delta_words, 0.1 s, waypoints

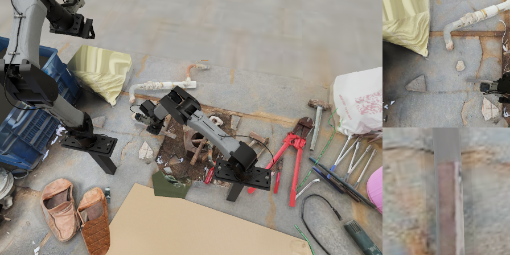R -205 1141 671, -24 94 23, 36 -14 92, 17. L -399 575 734, 9 89 45, 97 2 -23, 92. Camera 1192, 0 86 51, 100 0 0

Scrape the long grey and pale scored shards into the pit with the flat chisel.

R right 23 up 54 away 44 tipaway 2 ccw 1 tipleft 1 close 17 L right 0 tipaway 0
